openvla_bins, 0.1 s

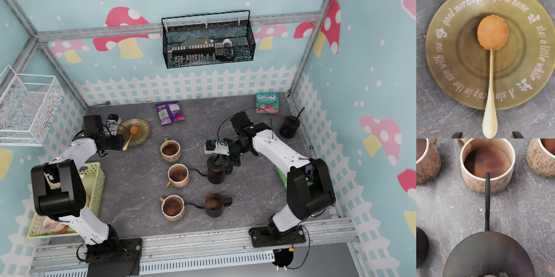R 37 88 881, -63 47 62, -8 -83 54, 15. L -399 10 1007, 9 -3 100, 99 13 -9, 35. Camera 933, -2 -55 -84

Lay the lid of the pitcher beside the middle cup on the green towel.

136 126 126 128 132 134 0 128 128 128 128 128 128 98
